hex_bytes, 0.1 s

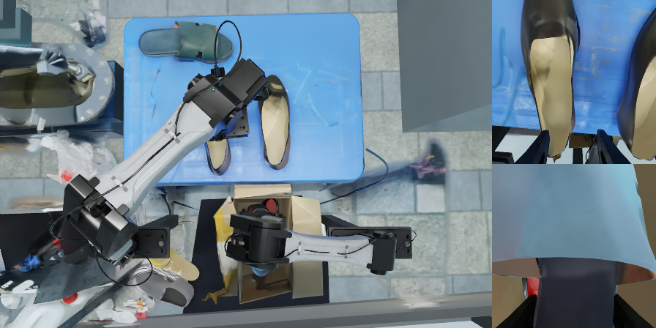R 32 1163 -167, -17 96 -23, -98 -18 -5, 72. L -57 751 122, -1 100 -1, 99 1 12, 48. Camera 858, -1 100 5, 100 1 0

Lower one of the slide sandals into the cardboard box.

7FC8088017E7805809AA4800800800800800800787
